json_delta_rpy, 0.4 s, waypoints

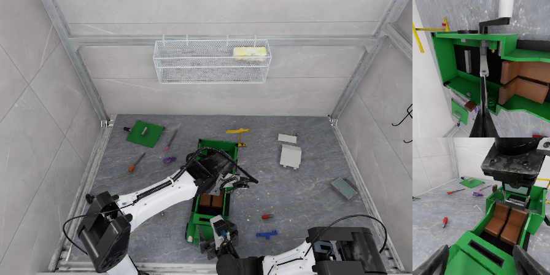R 160 54 133, 89 42 -18, 43 -90 0, 76. L 316 44 161, 57 -9 -82, -81 11 -58, 3. Camera -111 65 899, 63 0 -78, 0 -100 0

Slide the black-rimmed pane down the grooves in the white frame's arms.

{"right": {"position": {"x": -0.1, "y": 0.0, "z": -0.1}}, "left": {"position": {"x": 1.8, "y": 0.0, "z": -5.4}, "rotation": {"roll": 0.2, "pitch": 0.2, "yaw": -0.1}, "grip": 0.00}}
